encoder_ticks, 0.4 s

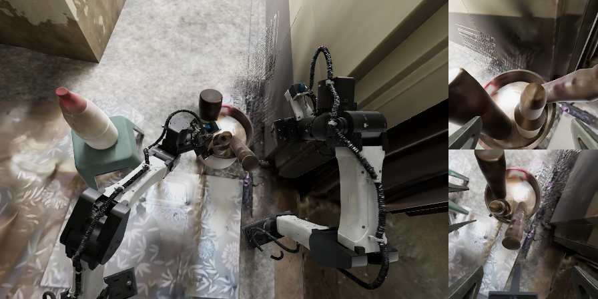R joints -13 77 98 -84 -6 -12, 272 -347 644, 46 -1 -89, 0 -100 1, 94. L joints -43 127 88 12 29 23, 384 -175 460, 23 -89 -39, -97 -19 -14, 93. Camera 82 -6 1149, 31 -25 -91, -31 -94 15
1897,2920,3165,1088,1981,1914,94,1557,3499,3054,2190,2382,2310,93

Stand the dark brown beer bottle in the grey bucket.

1897,2920,3165,1088,1981,1914,94,1556,3511,3056,2190,2382,2310,94
